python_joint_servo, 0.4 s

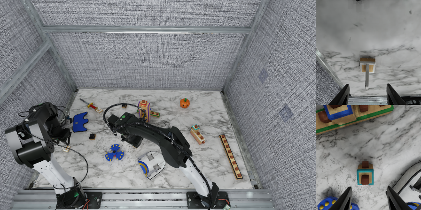R joints 58 132 119 -76 12 88, 273 59 68, 17 -11 -98, -52 -86 0, 53. L joints 27 108 81 -72 -6 34, 267 460 67, -20 3 -98, -13 -99 0, 56. Camera -128 -60 869, 64 -1 -77, 0 -100 1
right.servo_j([1.004, 2.306, 2.075, -1.327, 0.212, 1.543])
right.gripper.move(0.053)
left.servo_j([0.474, 1.891, 1.408, -1.249, -0.111, 0.594])
left.gripper.move(0.056)

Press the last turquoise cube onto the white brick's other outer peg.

right.servo_j([1.020, 2.318, 2.104, -1.335, 0.214, 1.559])
